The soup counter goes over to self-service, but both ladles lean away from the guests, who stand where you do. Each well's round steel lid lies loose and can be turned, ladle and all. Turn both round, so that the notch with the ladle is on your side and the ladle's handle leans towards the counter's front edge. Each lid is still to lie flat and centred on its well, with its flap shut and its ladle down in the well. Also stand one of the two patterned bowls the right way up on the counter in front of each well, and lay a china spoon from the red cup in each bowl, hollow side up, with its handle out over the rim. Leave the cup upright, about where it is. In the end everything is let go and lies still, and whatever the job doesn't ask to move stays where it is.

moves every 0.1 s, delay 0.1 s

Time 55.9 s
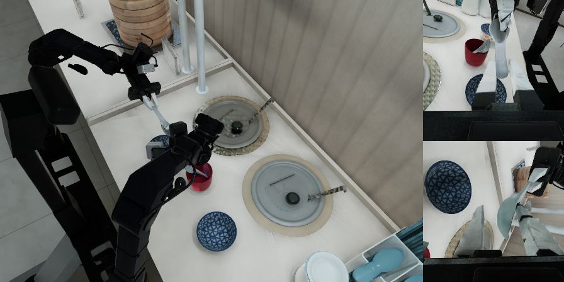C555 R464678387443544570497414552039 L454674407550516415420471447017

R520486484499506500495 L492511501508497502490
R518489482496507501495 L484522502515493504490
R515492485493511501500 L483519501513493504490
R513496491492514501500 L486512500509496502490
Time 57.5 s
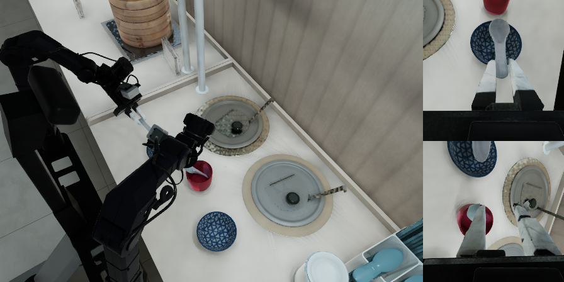C555 R477682376488577563556453568035 L440695409563555445438493422017

R498506501489513503500 L495511499506498500490
R498507501489513503500 L496510499505499500490
R499507501489513503500 L497511499504499500490
R499508501488513504500 L498511499503499500490
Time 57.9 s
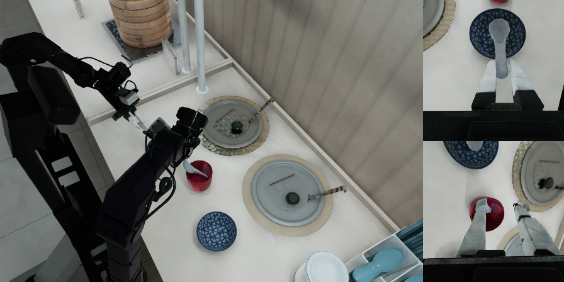C555 R478684374498585552572465560035 L438700409564559451441498419017

R499508502489513504500 L498512498502499501490
R499509502489513503500 L499512499
R499510501488513503500 L500513498502500501490
R499509501488513504500 L500514499
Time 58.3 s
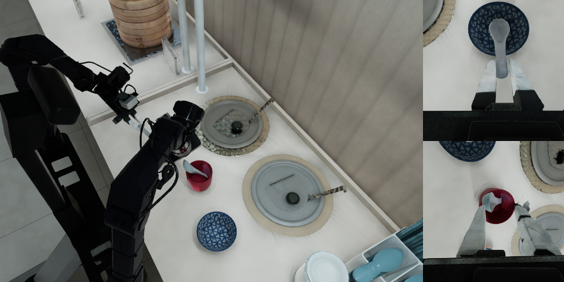C555 R478686373504592538586477546035 L438703409565560454442500419017

R499509502489512504500 L501512498
R500509502490510503500 L501511499
R500509502492508503500 L501509499
R500509502492508503500 L501508499
